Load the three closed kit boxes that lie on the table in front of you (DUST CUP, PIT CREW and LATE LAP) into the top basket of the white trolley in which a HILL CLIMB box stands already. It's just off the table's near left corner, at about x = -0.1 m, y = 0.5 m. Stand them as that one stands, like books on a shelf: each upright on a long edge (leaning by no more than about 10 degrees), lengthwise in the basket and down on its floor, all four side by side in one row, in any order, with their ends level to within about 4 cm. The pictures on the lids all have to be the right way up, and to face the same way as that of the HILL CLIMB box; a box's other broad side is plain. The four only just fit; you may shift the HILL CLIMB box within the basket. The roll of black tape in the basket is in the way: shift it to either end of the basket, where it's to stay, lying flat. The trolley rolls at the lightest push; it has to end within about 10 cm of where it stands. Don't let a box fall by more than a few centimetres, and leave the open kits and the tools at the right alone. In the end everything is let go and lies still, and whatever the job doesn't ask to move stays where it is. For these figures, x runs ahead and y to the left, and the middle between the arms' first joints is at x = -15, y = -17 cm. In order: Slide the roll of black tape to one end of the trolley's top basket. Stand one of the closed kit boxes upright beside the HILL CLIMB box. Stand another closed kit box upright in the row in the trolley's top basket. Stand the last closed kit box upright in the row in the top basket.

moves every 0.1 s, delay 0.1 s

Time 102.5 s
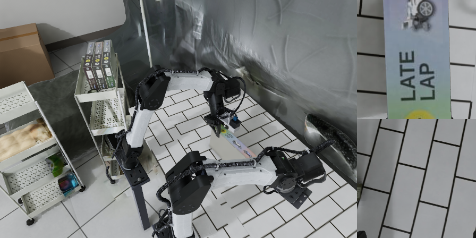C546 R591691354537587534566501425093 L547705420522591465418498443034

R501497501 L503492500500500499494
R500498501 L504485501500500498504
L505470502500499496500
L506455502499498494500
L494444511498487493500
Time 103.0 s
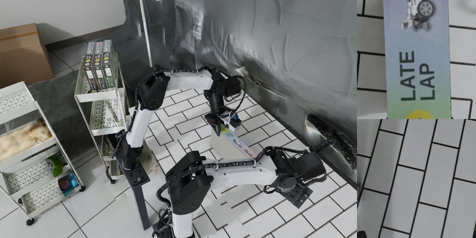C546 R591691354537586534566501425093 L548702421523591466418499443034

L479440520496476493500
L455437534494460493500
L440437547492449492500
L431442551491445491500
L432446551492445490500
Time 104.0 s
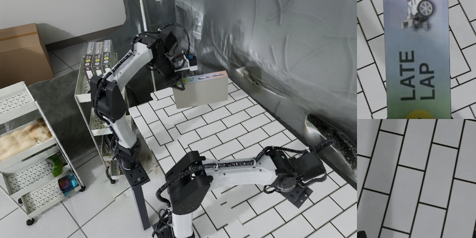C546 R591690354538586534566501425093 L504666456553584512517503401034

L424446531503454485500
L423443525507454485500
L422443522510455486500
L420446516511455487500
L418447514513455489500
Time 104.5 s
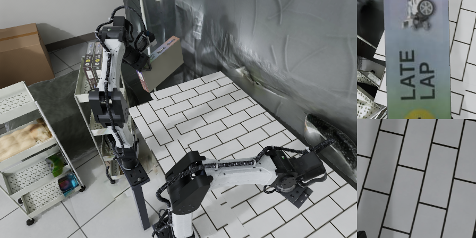C546 R591690354538586534566501425093 L471653469542579544572501430034

L416449510514455491500
L415451508515456493500
L412456507514457495500
L408461508513458497500
L403468510511461499500
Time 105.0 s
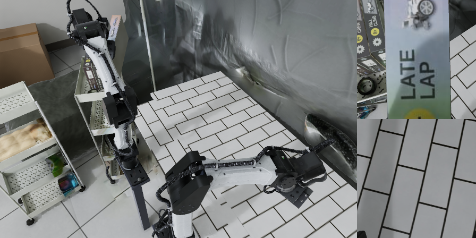C546 R591690354538586534566501425093 L431638471506571570600497494034

L398472511511464502500
L397481517509473504500
L398489522508482505500
L411506535505499506500
L424519545502513506500
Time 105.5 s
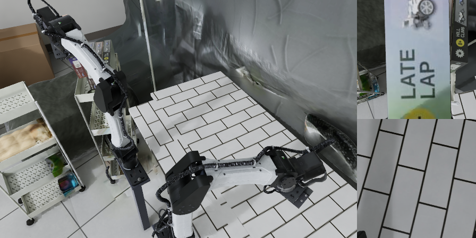C546 R591690354538586534566501425093 L394640474482573566593492534034

L453523552502524506500
L477522554503528505500
L501512545504522504500
L514501542506516504500
L518492537507511504500
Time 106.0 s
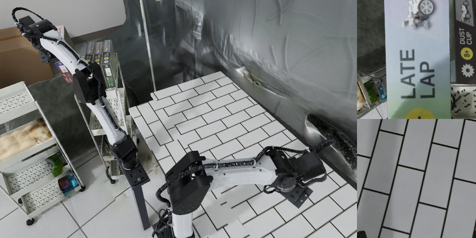C546 R591690354538586534566501425093 L377656490494578562598492518034

L512490533507507504500
L501490524507503504500
L493490519508501504500
L493492511505500502500
L497496506503500500500
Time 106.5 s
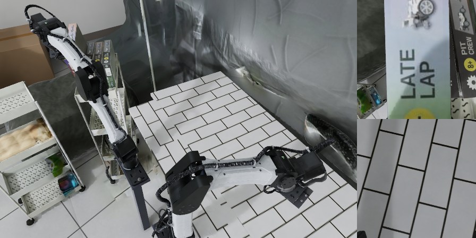C546 R591690354538586534566501425093 L384657497500578562599491511034

L497496505
L498496505503500500500
L497495505504500501500
L496495506504500501500
L496494506504500502500
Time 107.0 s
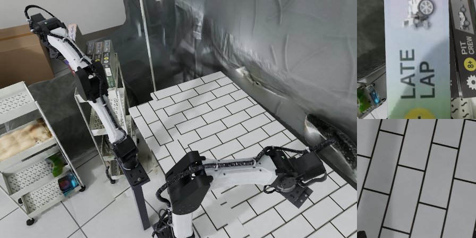C546 R591690354538586534566501425093 L385657496501579561599490511034

L496491506505501502500
L496491506505501502500
L496491506505501503500
L496491506505501502500
L496491506505500502500
L496491506505500502500
L496491506505501502500
L496491506505501503500
L495493508504500503500
L493495509503500503500
L491498512502499504500
L489502514501499505500
L490504516501499505500
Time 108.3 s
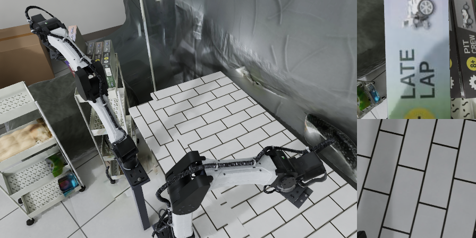C546 R591690354538586534566501425093 L384658496500580560599490512034

L490503517501499505500
L495501517501499504500
L499500518501499503500
L501498517502499503500
L502497515502499502500
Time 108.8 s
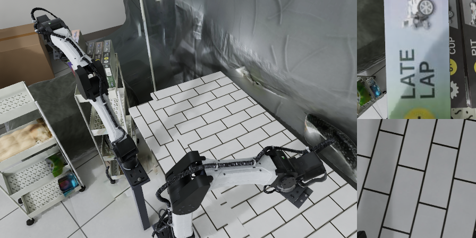C546 R591690354538586534566501425093 L385663499500583555599492513034

L500501513502499502500
L498505513501499501500
L496512515500500500500
L495516517499500500500
L493522518498500500500
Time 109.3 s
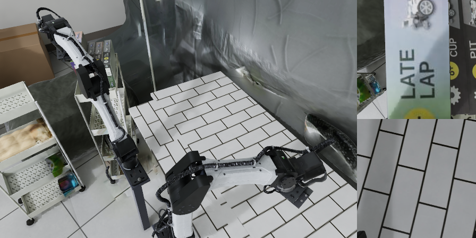C546 R591690354538586534566501425093 L387665501499586552599493514034

L492525519497500501500
L491523517498500501500
L490522516499500502500
L490521515500500502500
L490520515500500502500
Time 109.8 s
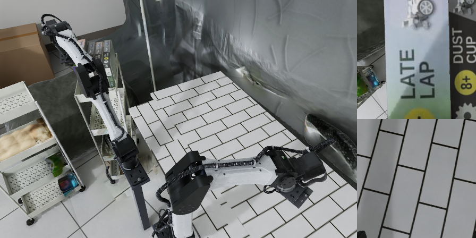C546 R591690354538586534566501425093 L387675503500590545599492515034

L491516513500500502500
L493516510499500501500
L495514507
L495513506500500500500
L496508507501500500516
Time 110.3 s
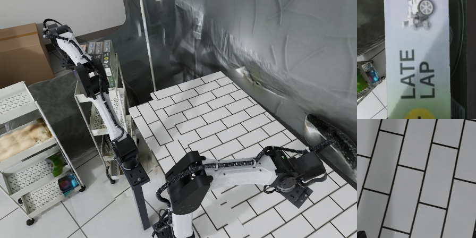C546 R591690354538586534566501425093 L386680504500591541599493515034

L498507504500500500516
L498506503500500500511
L498506503
L498504503
L498503504
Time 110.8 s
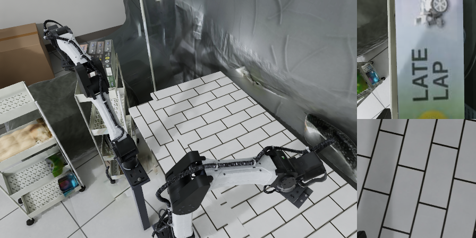C546 R591690354538586534566501425093 L386681504500591541599493515049

L498503504
L498503504
L498502504
L497502504
L498502504
L498502504
L498502504
L498502504
L498502504
L498502504
L498502503
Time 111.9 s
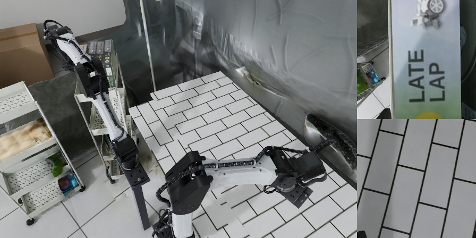C546 R591690354538586534566501425093 L385681504500591541599493515049

L499503502
L499503501
L499503501
L500503501
L500503501
L500503501
L500503501
L500503501
L500503501
L499503500
L500497498
L500492497501500500500
L501478490502500501500
L502464483504500503500
L505449470505500504500
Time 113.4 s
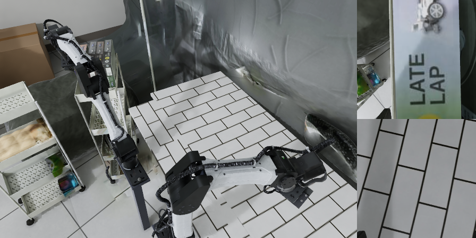C546 R591690354538586534566501425093 L385681505500591542599493515049

L508439459506501504500
L522434456506502505500
L535433459507503505500
L561447475505505503508
L578465488502506501508
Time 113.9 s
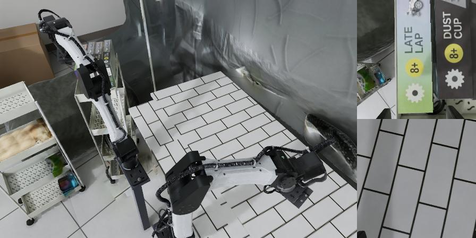C546 R591690354538586534566501425093 L390664496495588547599498515051

L591481496499507499511
L589486496499505500508
L582484488501501502512
L577479483504499503508
L572477479506499503509
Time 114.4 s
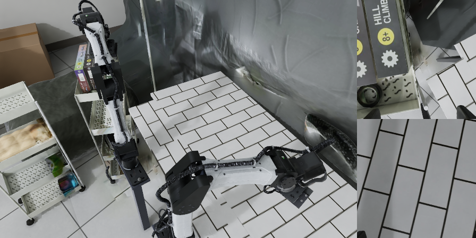C546 R591690354538586534566501425093 L425660496504590544600496500067

L567478477507498503505
L555489481506499502510
L545499486504500502507
L531507494503501502512
L525511501503503502508
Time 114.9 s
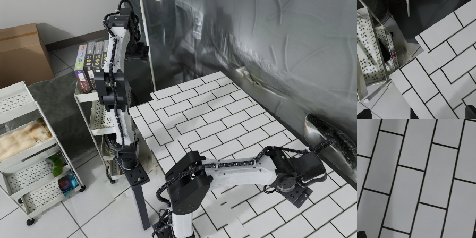C546 R591690354538586534566501425093 L459660488508590543599496489085

L516506503504503502508
L510500503505502501500
L502492503506500501500
L497490502506499501500
L495489501505498501500
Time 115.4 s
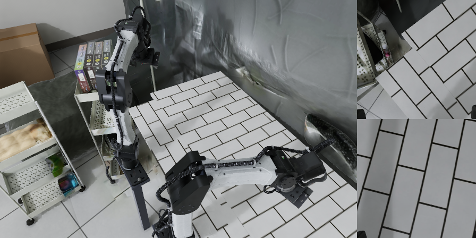C546 R591690354538586534566501425093 L467666489510591541599496484094

L494489500505498501500
L494489499505498501500
L494489499505498502500
L494489499505498502500
L494490499505499502500
L494490499504499501500
L494490498504499501500
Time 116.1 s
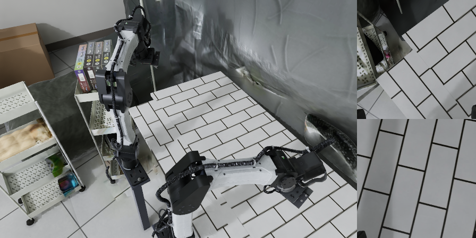C546 R591690354538586534566501425093 L467666489510591541599497484094

L494489498504499501500
L494489498504499501500
L494489498504499501500
L494489498504499501500
L494489498504499501500
L495489498504499501500
L496490498504499501500
L497492499503499501500
L497494500
L497495500
L498495500
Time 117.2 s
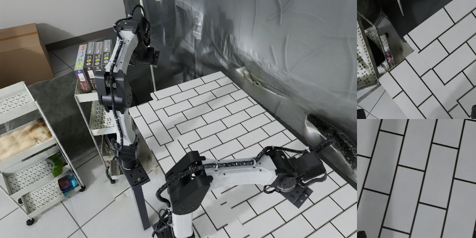C546 R591690354538586534566501425093 L467664489509590543599498485094

L498495500
L498495500
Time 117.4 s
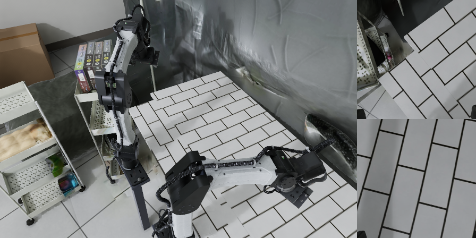C546 R591690354538586534566501425093 L467664489509590543599498485094

done
